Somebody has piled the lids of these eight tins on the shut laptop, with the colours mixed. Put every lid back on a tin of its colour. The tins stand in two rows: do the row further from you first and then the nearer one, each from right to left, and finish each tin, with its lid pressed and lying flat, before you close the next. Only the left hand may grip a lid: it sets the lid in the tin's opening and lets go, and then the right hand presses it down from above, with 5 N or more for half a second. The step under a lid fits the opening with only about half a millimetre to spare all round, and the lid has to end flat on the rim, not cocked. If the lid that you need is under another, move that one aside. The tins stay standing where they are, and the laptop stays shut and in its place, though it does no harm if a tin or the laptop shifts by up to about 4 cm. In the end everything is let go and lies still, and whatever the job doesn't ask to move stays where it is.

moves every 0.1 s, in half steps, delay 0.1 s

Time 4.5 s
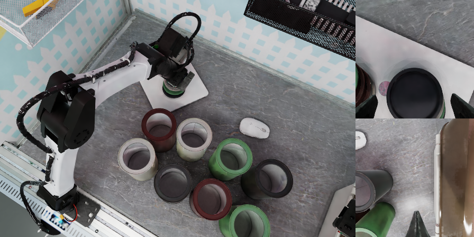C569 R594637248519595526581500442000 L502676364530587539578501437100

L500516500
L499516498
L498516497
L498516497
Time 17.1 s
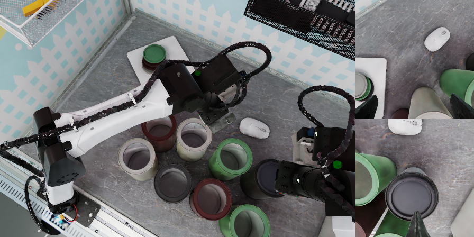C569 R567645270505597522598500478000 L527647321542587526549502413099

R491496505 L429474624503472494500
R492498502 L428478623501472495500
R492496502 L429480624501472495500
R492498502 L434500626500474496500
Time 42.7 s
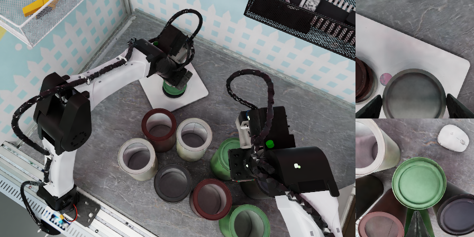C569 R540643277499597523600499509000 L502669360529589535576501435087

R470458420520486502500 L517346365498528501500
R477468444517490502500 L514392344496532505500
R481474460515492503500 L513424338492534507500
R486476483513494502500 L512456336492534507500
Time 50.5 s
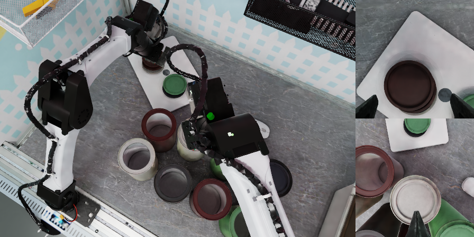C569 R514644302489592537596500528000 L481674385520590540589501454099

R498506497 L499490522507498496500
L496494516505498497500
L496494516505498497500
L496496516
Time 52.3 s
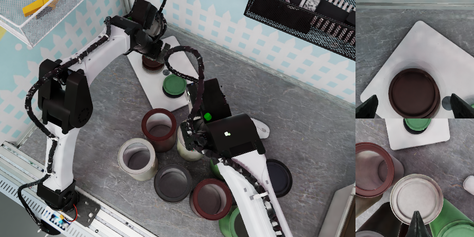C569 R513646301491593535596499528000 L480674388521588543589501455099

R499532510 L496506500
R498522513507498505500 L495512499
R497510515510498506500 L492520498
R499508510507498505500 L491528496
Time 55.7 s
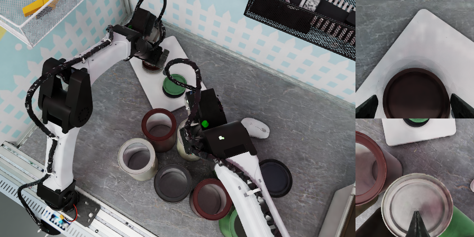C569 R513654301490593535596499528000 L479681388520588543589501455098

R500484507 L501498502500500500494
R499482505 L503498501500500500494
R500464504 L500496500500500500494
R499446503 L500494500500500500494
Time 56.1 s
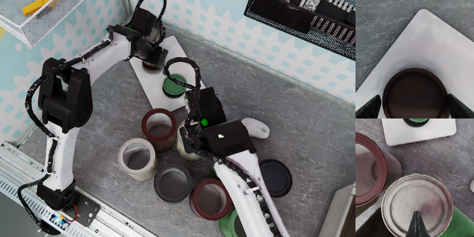C569 R513654301491594534596499528000 L479681388520588543589501455088

R498430489 L500476496500500500494
R500424472504494502500 L498456492500500500494
R502436432498490501500 L495416475500502500495
R500434401498486501500 L494376462502504499507
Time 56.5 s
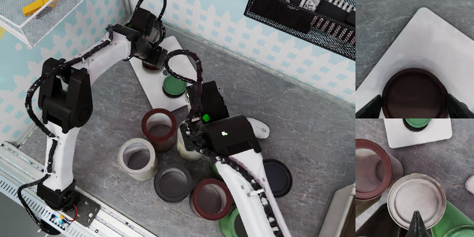C569 R513648300491594534596499528000 L479681387520589542589501455087

R496430366504482502500 L497340435503508498500
R491432345505478504500 L499310415507512496500
R490442344506478503500 L505312389507518496500
R489454354507478505500 L509338368503522498500
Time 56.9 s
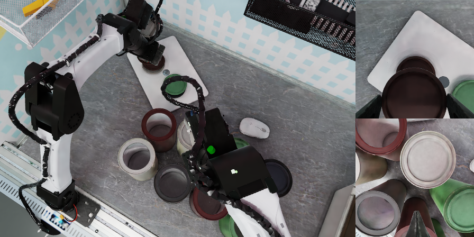C569 R514642276490595529593499536000 L478660378521588542588501452087

R492466371505482504500 L509388344497526502500
R495474387502484503500 L508432329491530505500
R497474419502488503500 L507466325488530507500
R498480441502492503500 L511478327491532505500
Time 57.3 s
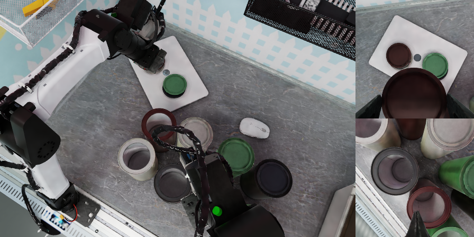C569 R513639259487595528590499544000 L481646357526589538581502441087

R501484465 L511480332495532503500
R500486477 L513482335497530502500
R501484486 L513484347498528501500
R500482488 L509490356498526501500
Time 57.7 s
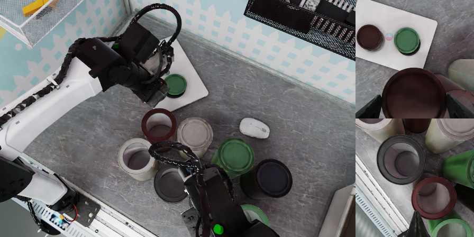C569 R513639255487595527589499546000 L485645330530591529568501427087

R500480488505500504500 L502504383499518503500
R500480488505500504500 L496512405499512503500
R499484491 L492516442
R500490496 L491514468502500499500
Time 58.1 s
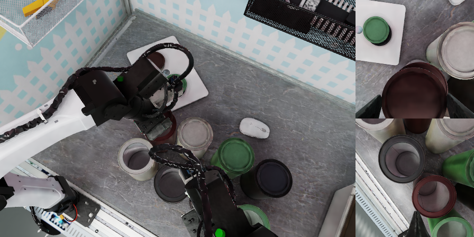C569 R513638254486595528589499546000 L487647310532592521556500417087

L494506490505496497500
L496498500506494494500
L498490504508494493500
L496486505508494493500
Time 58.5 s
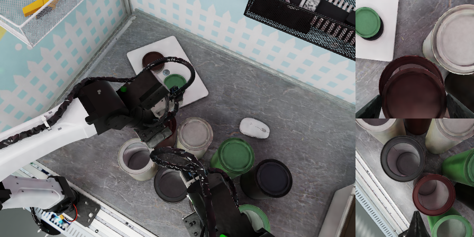C569 R513637253485594529589500546000 L487651307531593520555500416087

L495484503506496494500
L492484502506496494500
L492484502507496496500
L493484500507496496500
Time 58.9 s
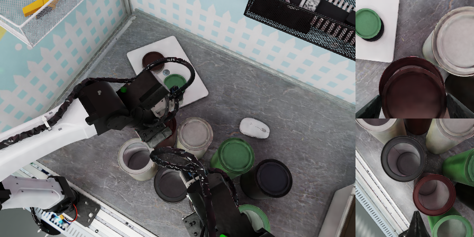C569 R513637253485595529589500546000 L487651307531593521555500417087

L494486501505496497500
L497492502
hold
hold
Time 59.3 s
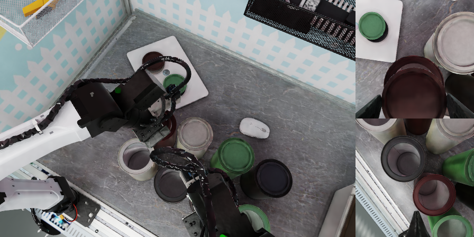C569 R513637253485595529589500546000 L486649308533591524557501418087

hold
L500504500
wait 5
L503504501
L504506500
L508514502
L510520506
L511524507
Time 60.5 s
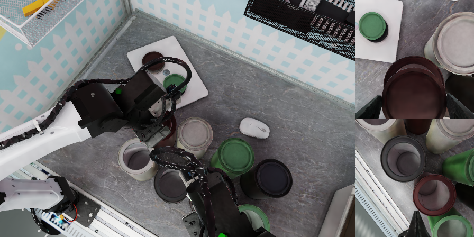C569 R513637253485595529589500546000 L487650308533591524557501418087

L509524508
L507522505
L506520503
L505516504
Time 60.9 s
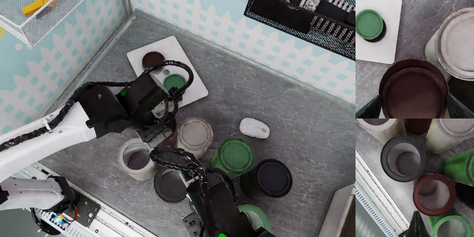C569 R513637253485595529589500546000 L487653308532592524557501418087

L505512504
L504510502
L504510502
L504510502
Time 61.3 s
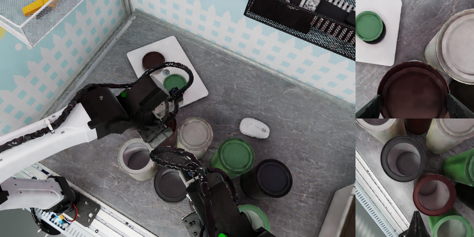C569 R513637253485595529589500546000 L488654309534591524557501418087

L504510502
L504510502
L501510502
L501510502
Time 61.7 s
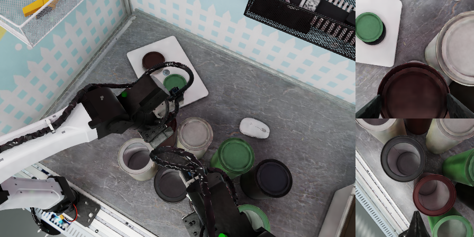C569 R513637253485595529589500546000 L489654309534591525557501418087

L501510502
L504506502498500501514
L505502504500500500512
L502502503500500500508
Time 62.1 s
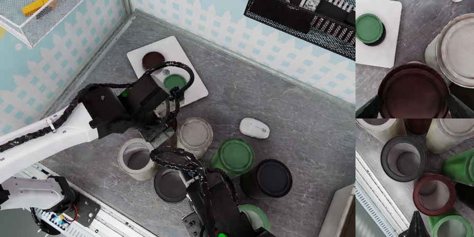C569 R513637253485595529589500546000 L490654310535590525557501418099

hold
L498496501
L497490499
L495472499
L491454496
R498500504 L488438503
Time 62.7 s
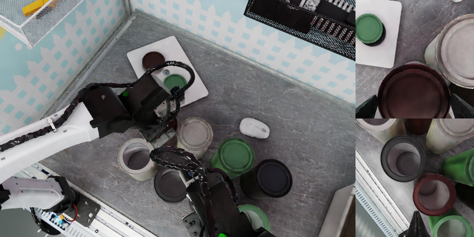C569 R513637253485595529589500546000 L489653309534591524557501418099

R496500509 L485430506500496500500
R486502531504500502500 L478444529500490500500
R477506552506500503500 L473460553500486500500
R462510587513502506500 L464482590500476500500
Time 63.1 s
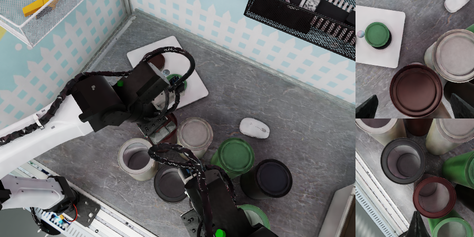C569 R511638256485594529589500546000 L488644314535590527560501420099

R452512613517502509500 L466490612502474499500
R443512637519502510500 L468496629504470495500
R439510651523504512500 L472496639507470492500
R439510653523504512500 L479502635508472491500
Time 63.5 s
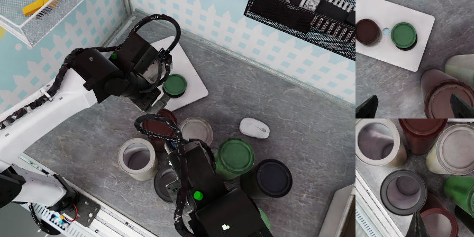C569 R503641272483593534589500546000 L482646331528591531573502431099

R443508653525504511500 L484508627510474490500
R450506645523504512500 L493512599511482491500
R455506634522504510500 L497512578511486491500
R467504607517504509500 L502504552511492491500
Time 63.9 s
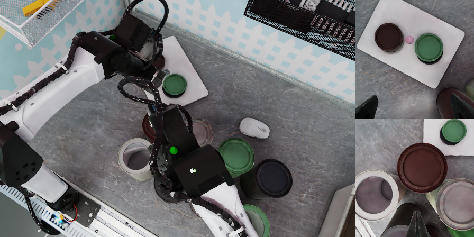C569 R491645297478587544589500545000 L478653349523590536582502443099

R475502588516504507500 L505498536511494491500
R489500557510504506500 L504494523508496493500
R499498538506504503500 L501498513504498495500
R507498524 L498500508
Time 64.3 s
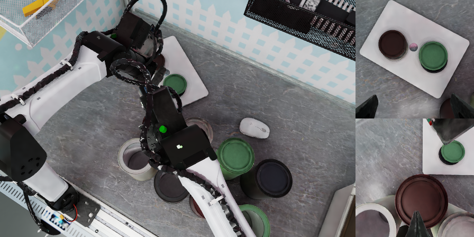C569 R487645306476584548589500545000 L479653353525588540583502444099

R508500518 L497500506
R511504512 L497500506
R511508512 L497498506
R511508512 L497500506
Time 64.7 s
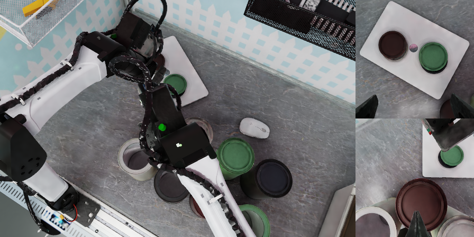C569 R486644307475583549589500545000 L479653353525588540583502444099

R511508512 L499500505
R510506510
R507502508
R502498503
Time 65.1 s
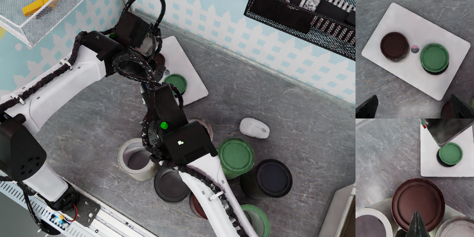C569 R488646308476584549590500544000 L479653354526588541583502445099

R499496503
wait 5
R498510501
R499518503
R499532503
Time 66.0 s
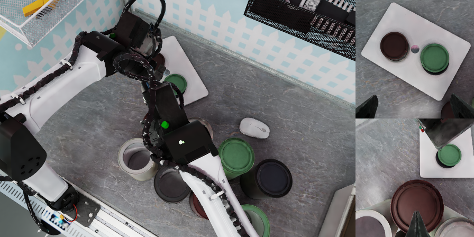C569 R487645309476583550590500544000 L479653354525588541583502445099

R500550500
R502552496
R502542499
R503538494496502498500
